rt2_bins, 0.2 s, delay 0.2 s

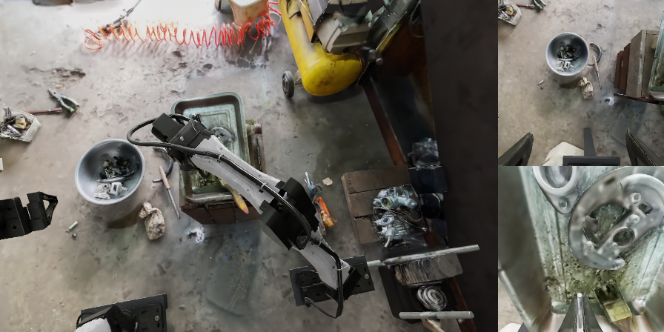R 394 20 416, 22 -1 -97, -6 -100 0, 4. L 275 338 643, 48 1 -88, 0 -100 -1, 92. Camera 109 -66 1156, 31 -6 -95, -18 -98 0

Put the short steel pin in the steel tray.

0 128 128 123 128 129 128 255 128 128 128 128 128 128 0
